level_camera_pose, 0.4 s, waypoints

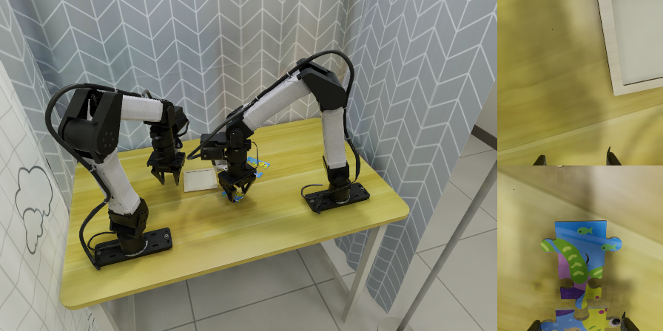R -36 719 750, -1 100 1, 74 0 67, 49. L -244 686 774, -1 100 -2, 100 1 -6, 38. Camera 752, 0 63 78, 100 0 0
R491680438499600501574500567049 L439672443499600498600501494038

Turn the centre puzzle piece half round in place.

R492681437500600501574499567047 L439672444499600498600501494037
